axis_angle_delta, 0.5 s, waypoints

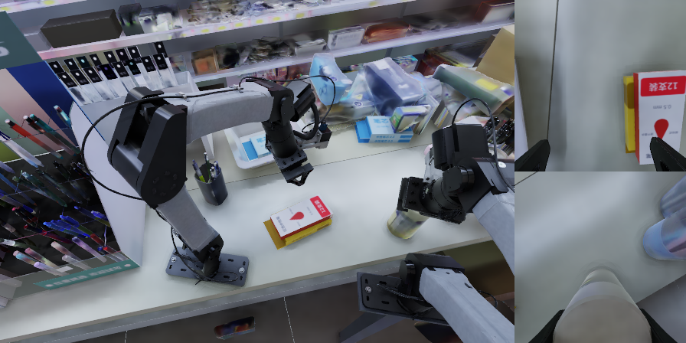R 169 -239 120, 42 -7 -91, -17 -98 0, 64. L 243 46 115, 9 -21 -97, -86 -51 3, 91. Camera -180 19 630, 61 18 -77, 17 -98 -9

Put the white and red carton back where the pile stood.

right position: 0.0 0.0 0.0; gripper: 5.0
left position: -7.8 -3.1 -0.8; rotation: -0.04 -0.47 0.88 3.8; gripper: 9.2
